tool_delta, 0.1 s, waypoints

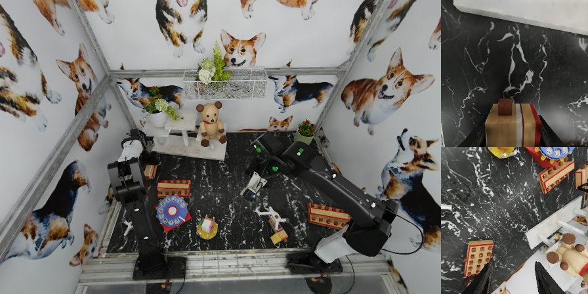R 107 609 377, -39 88 27, -78 -47 41, 47. L -376 829 603, 1 96 28, 100 -2 1, 47. Camera 884, 0 76 65, 100 0 0

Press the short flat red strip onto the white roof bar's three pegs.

R500499500501500500501 L490493514501498499455
